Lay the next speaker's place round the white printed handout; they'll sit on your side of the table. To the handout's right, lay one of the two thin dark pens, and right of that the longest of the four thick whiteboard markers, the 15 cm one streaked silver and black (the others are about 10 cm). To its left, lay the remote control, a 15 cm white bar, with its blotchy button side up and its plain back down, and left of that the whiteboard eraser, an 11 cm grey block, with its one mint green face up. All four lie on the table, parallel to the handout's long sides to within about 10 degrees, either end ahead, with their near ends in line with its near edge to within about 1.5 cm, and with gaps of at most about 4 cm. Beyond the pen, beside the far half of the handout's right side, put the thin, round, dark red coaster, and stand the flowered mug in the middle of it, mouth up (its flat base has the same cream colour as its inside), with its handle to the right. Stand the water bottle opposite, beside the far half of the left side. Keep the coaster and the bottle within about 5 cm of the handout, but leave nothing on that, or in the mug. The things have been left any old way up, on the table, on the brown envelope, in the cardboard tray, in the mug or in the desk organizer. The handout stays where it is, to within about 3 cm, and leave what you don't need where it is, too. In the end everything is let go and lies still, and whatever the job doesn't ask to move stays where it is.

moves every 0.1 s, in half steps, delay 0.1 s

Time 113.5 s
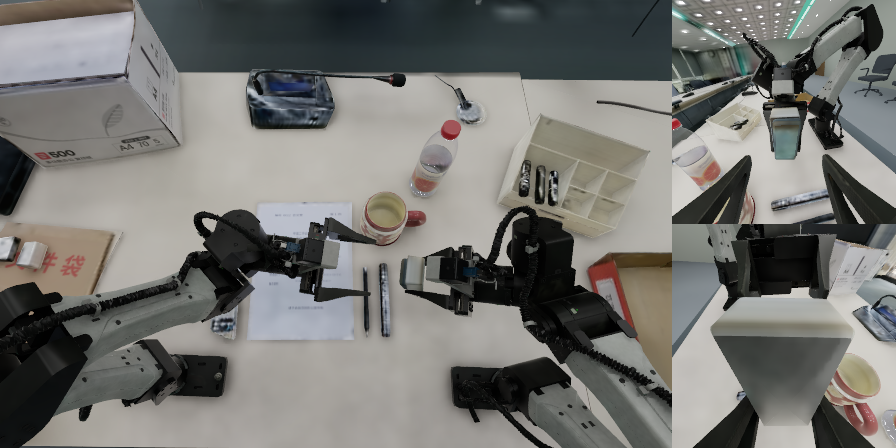C571 R531641279412543520515486598045 L515630276599503489489514402073

R502496504
R502496504
R502496504
R502496504
hold
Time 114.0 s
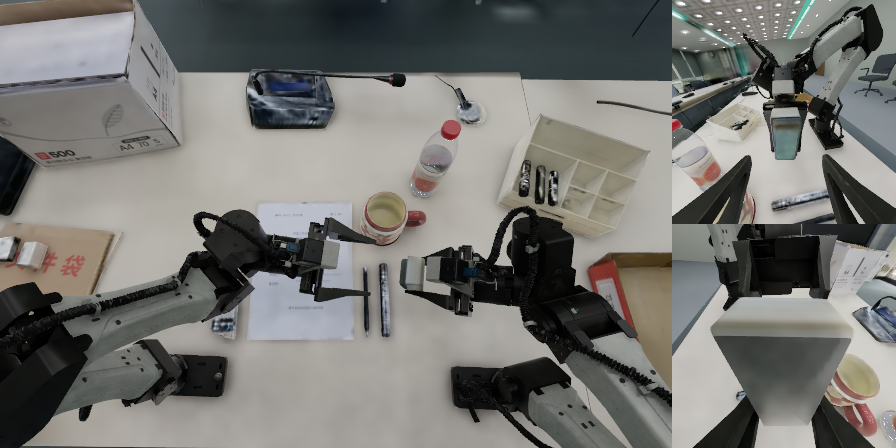C571 R531641279412543520515485598045 L515630276599503489489514402073

hold
hold
R502504499
R501504497
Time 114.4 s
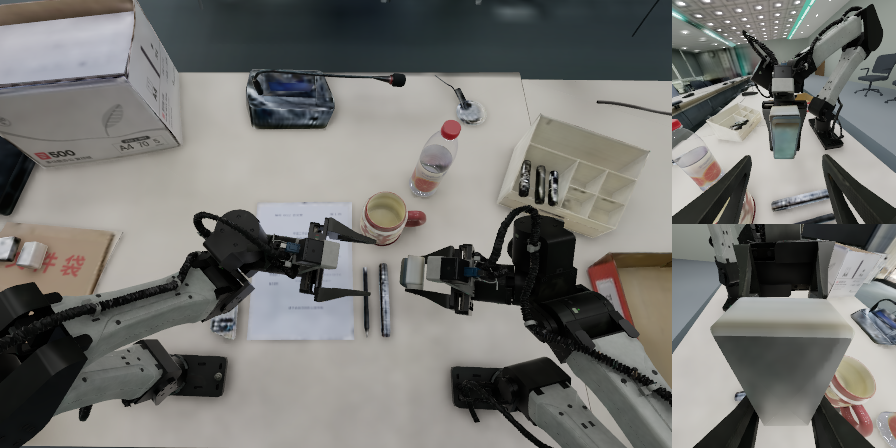C571 R531640279412543520515484598045 L515630276599503489489514402073

hold
hold
hold
hold
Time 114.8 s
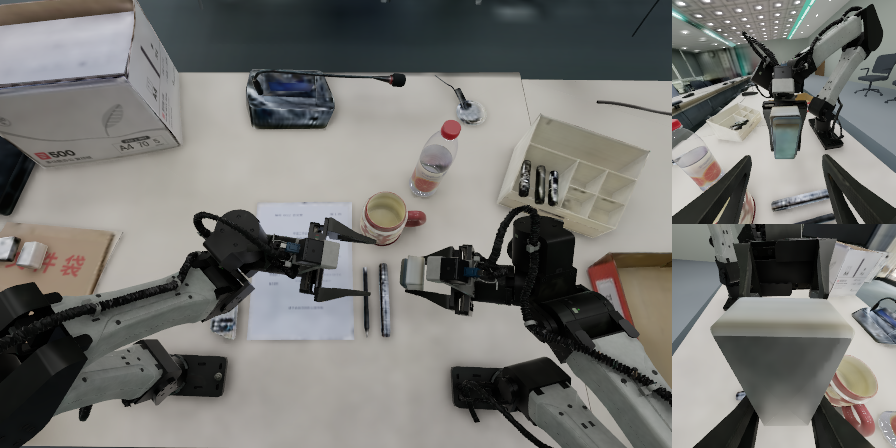C571 R531641279412543520514485598045 L515630276599503489489514402073

L514498498
L530494497
L547490498
L557488509502494499500
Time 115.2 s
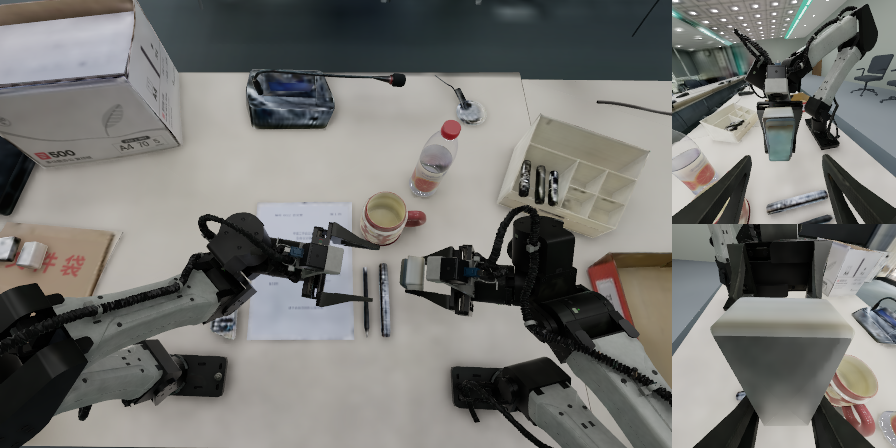C571 R531641279412543520514485598045 L517630273599503486486513402073

L546490518502490499500
L541494521500488500500
L537494523500488500500
L539494522502488499500
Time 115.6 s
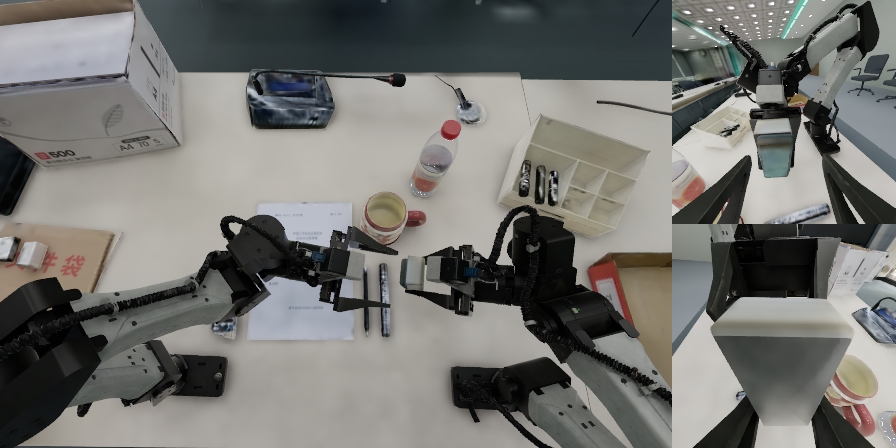C571 R531641279412543520514485598045 L523630271599504485484513402073

L536492521502488499500
L528494522501488497500
L526494523501490497500
L526494523501490497500
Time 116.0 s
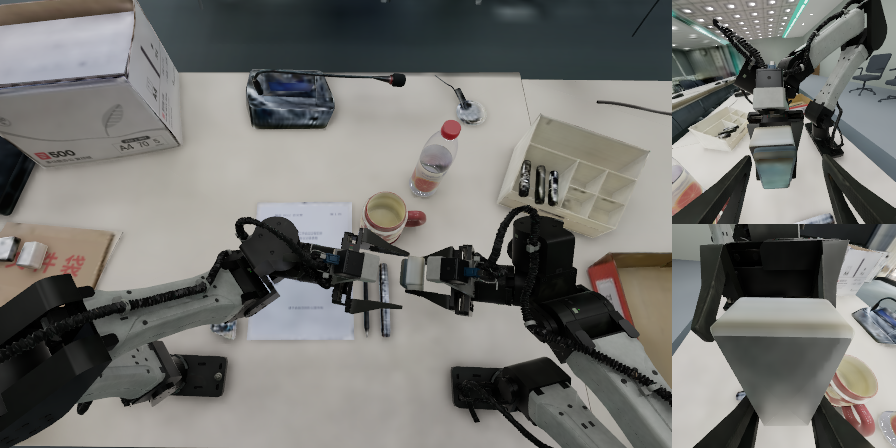C571 R531641279412543520514485598045 L527630271599504485485513402073

L527488520501490497500
L528486518503490497500
L524488519503490497500
L519492522501490497500
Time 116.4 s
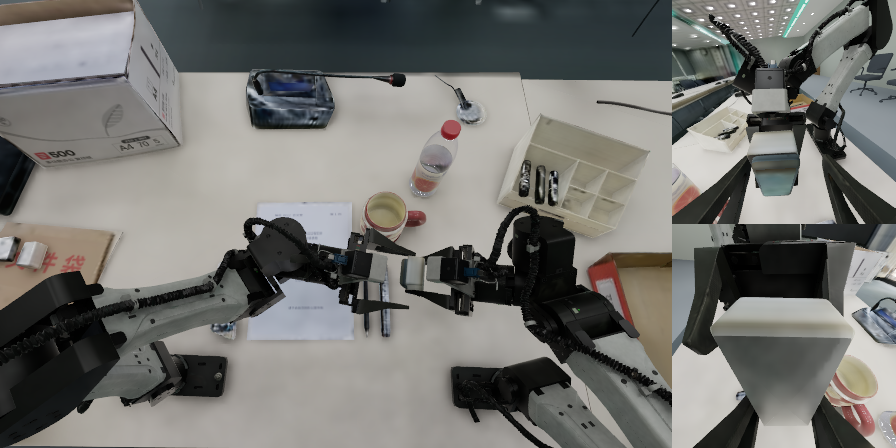C571 R531641279412543520514485598045 L529630271599504486485514402073

L515494522501490497500
L512492521501492497500
L512492521501492497500
L512492521501492497500
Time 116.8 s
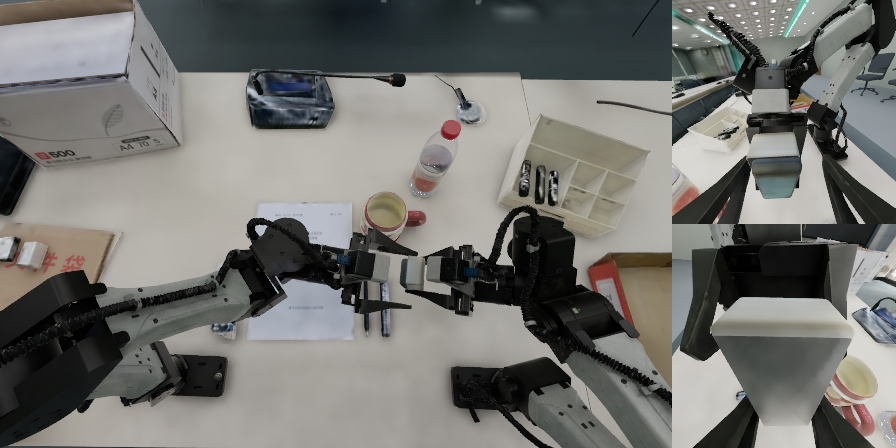C571 R531641279412543520515485598045 L530630271599504486486513402073

L510492517501492497500
L505494511
L503496505
L501496502
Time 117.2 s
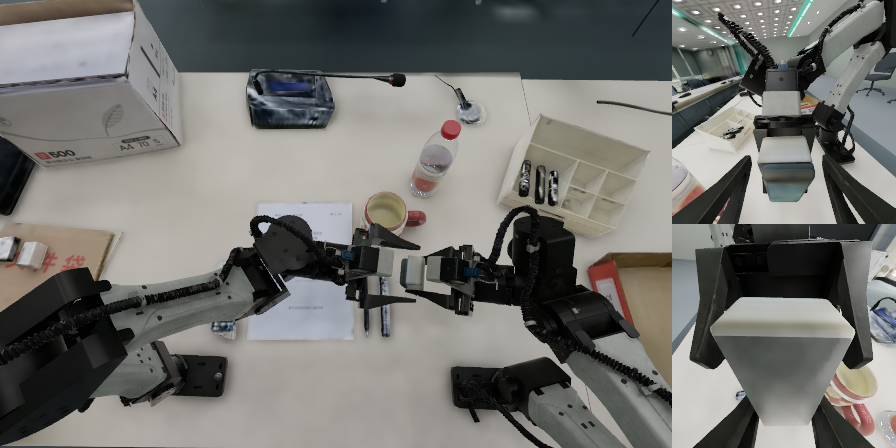C571 R531641279412543520515485598045 L531630273599504490489514402073

L501496502
L500494500
L499496498
L499496498
hold
L499498498500502500460
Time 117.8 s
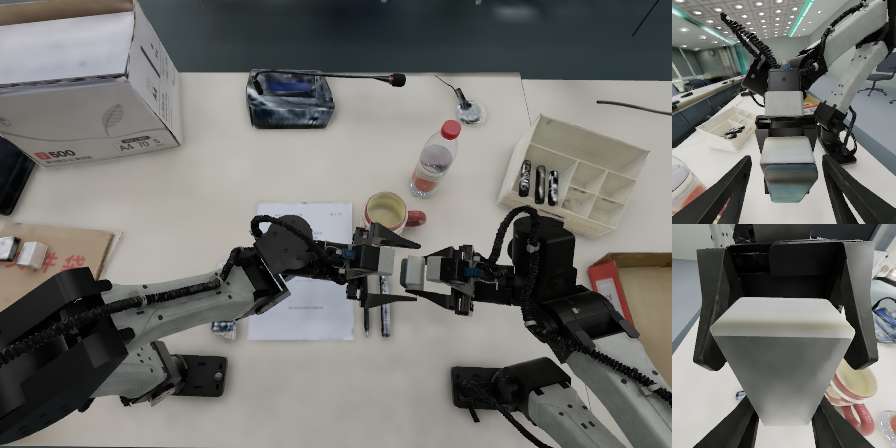C571 R531641279412543520515485598045 L531629274599504490490514401073

L499498498500502500460
L499498498500502500460
L500498500500502500460
L500498500500500500460
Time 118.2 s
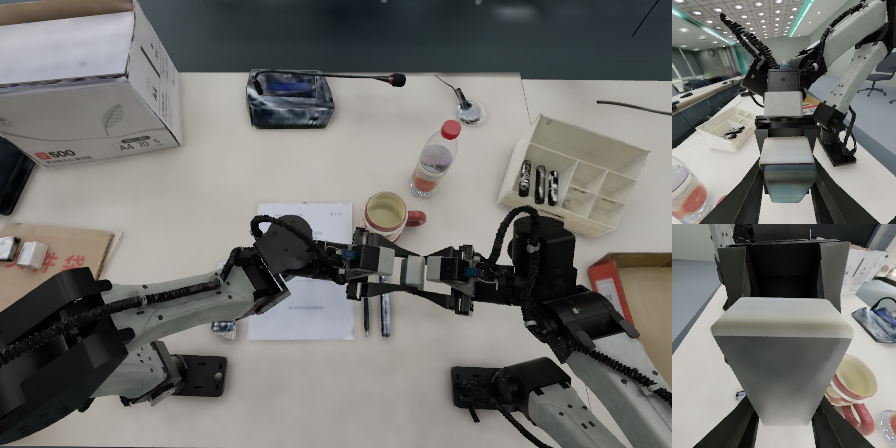C571 R531641279412543520515485598045 L531629273599504490490514402043

L500498500500500500460
hold
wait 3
R500502500500500500540
R500502500500500500540
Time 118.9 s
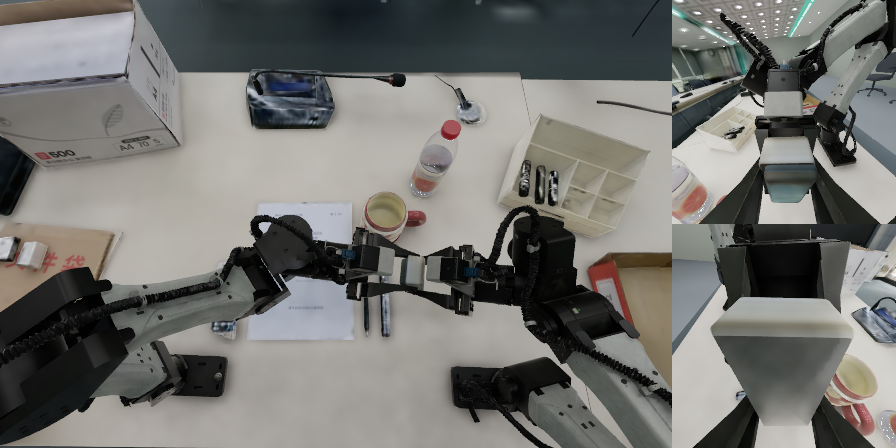C571 R531641279412543520515485598048 L531629273599504490490514402043

R500502500500500500536
R500502500500500500505
hold
hold
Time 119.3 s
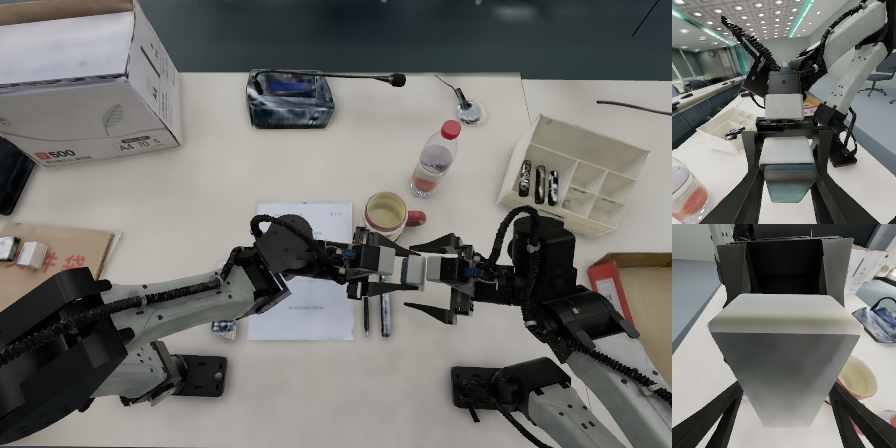C571 R531641279412543520515485598087 L532629274599503490490514402043

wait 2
R518490496 L480510500493494508490
R539478493 L461516501485486516490
R558464486 L438524500476478524490
R561446480501494502500 L423530500471472529490
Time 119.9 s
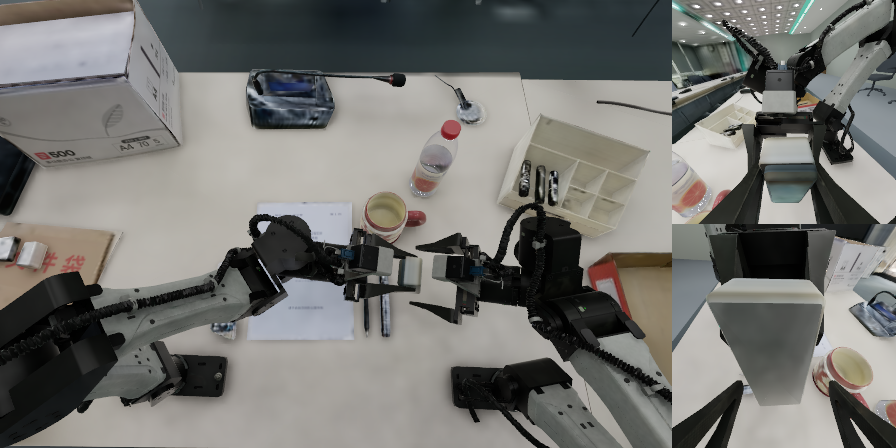C571 R535641280414545523518485597087 L529630273599507492491511401043

R558450488500492504500 L420540508467468533490
R554466497494492505500 L418556514462466537490
R539484517489496510500 L418566514459464541490
R524488533492500510500 L416570510458464544490
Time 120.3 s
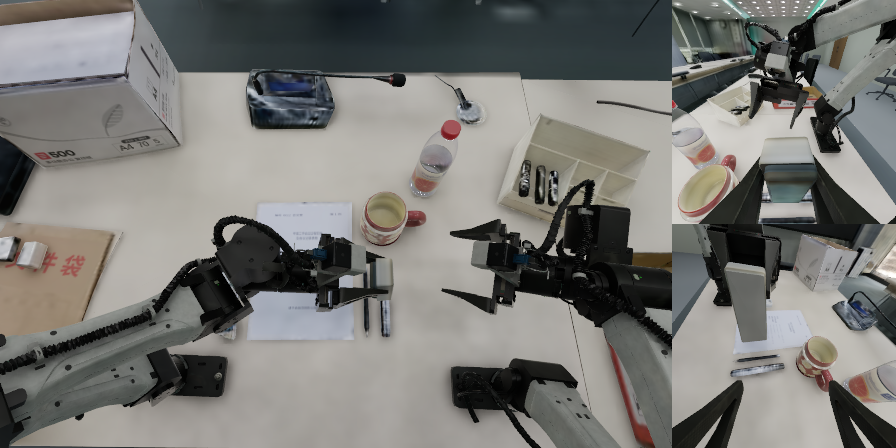C571 R547635284416546527521483596087 L518629272598517503503499400043

R516490548496504511500 L414572509458466544490
R517486565498508510500 L410574506458466544490
R522486580500512509500 L409578505458466544490
R525488588500514509500 L408578501458466544490
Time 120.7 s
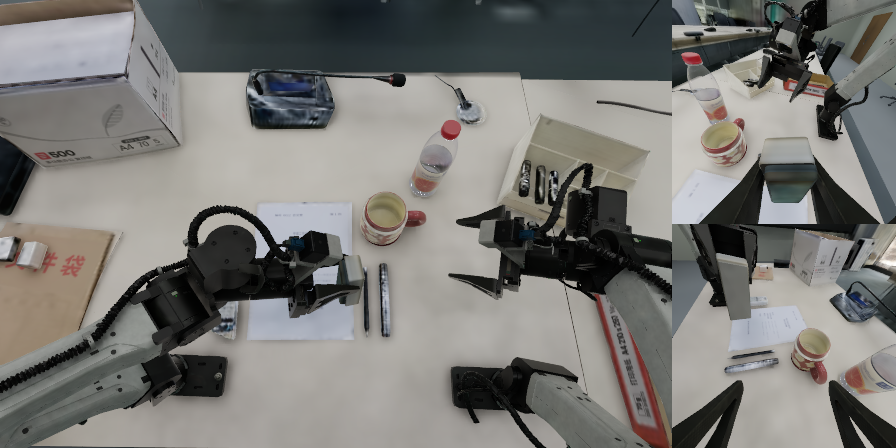C571 R550638291416546527524488596087 L507632273593534514520485403043

R526488589500516509500 L409576498458466544490
R528490593497516508500 L407570499458466544490
R526492594497516508500 L409560498459468541490
R529494595497516508500 L411546499463468539490
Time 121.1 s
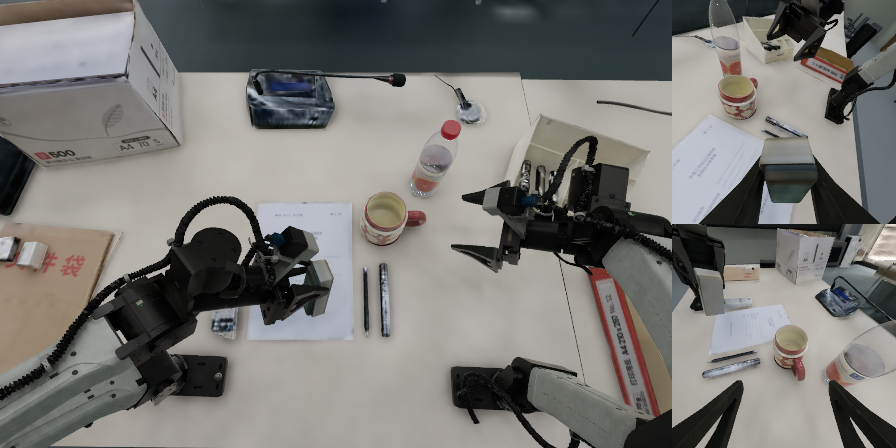C571 R554639304417546532531491595087 L494641272581555520539473412043

R530496594496518506500 L413538498466468536490
R531496596498518505500 L413536494466468536490
R531498596497518503500 L411538493466468536490
R534500597497518503500 L411538493466470536490
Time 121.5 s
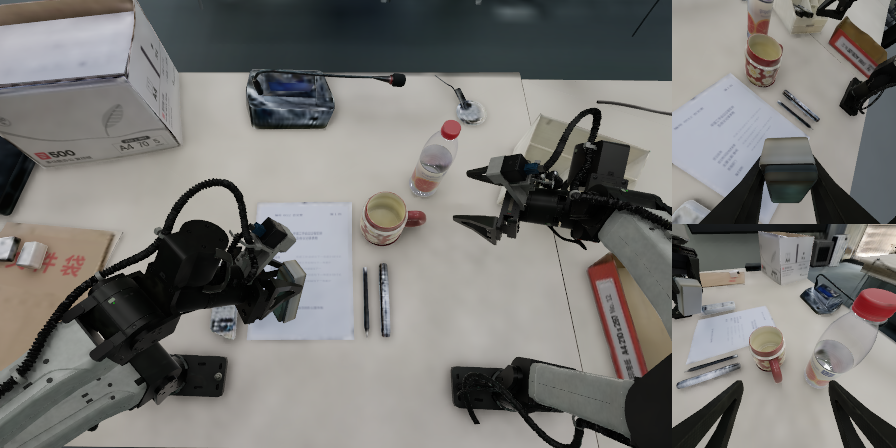C571 R557640316418544537539494592087 L483645273567571521557468425043

R536502596496518502500 L410536491466470536490
R535504594496518502500 L411536489464470537490
R527500567496514502500 L411540484464472537490
R519498542498510501500 L412542481462472537490
